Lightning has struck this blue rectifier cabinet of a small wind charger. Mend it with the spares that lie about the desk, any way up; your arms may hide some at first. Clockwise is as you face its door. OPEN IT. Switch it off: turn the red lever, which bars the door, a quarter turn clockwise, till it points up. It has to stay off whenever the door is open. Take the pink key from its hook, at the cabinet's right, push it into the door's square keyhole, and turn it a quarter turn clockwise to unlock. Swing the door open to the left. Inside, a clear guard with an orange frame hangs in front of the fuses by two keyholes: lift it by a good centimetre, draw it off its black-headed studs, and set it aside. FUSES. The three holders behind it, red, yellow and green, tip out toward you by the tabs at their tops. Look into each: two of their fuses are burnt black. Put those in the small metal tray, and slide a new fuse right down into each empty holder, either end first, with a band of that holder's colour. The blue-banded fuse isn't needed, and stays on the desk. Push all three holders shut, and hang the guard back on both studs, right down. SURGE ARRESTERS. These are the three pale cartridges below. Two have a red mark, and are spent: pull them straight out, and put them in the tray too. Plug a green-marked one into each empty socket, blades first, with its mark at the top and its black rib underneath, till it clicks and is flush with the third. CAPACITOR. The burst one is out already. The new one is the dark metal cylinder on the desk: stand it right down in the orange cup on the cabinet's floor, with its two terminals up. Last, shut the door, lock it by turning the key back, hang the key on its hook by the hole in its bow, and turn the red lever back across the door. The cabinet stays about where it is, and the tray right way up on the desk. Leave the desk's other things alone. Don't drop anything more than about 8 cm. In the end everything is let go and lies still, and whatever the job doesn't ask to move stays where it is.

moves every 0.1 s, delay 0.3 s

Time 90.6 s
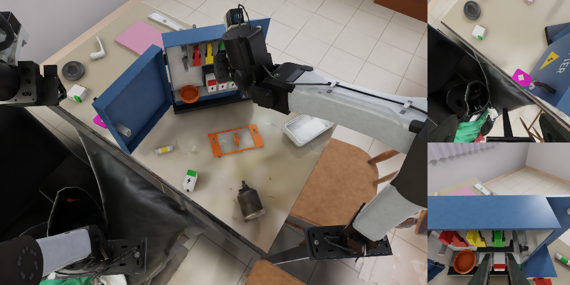C562 R508615378477539589597500525020 L416599329497589546600500507092

R494519513496499497500
R495520513496499496500
R494520512496498496500
R494521510496498496500
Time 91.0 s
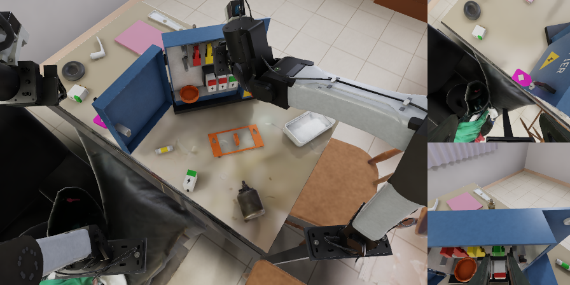C562 R507612381477537590597502524020 L416599329497589546600500507092

R495521507496498496500
R496520505496498496500
R497519505496498496500
R497519505496498496500
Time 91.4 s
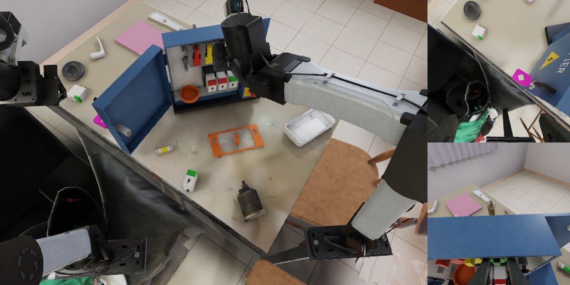C562 R506612383477538590597502524020 L416599329497589546600500507092

R496519505497498497500
R497517503497499497500
R498511501498499498500
R499505500
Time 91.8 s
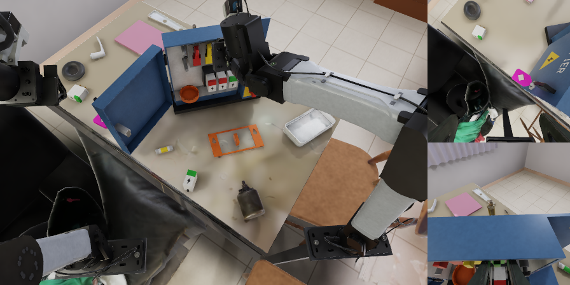C562 R506614384477539589597501524020 L416599329497589546600500507092

hold
hold
R501501500500500500489
R500501500500500500489
